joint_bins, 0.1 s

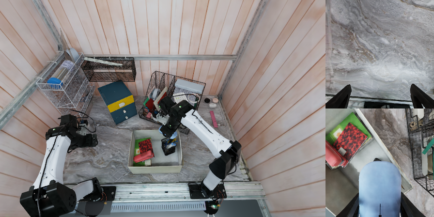R joints 39 95 101 -82 -3 -14, 261 -89 224, 15 20 -97, 80 -60 0, 56. L joints 17 67 63 -71 3 11, 222 360 162, 26 2 -97, 8 -100 0, 88. Camera -120 -55 886, 63 -1 -77, -2 -100 0

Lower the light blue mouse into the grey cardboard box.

137 139 135 134 126 123 41 128 128 128 128 128 128 230
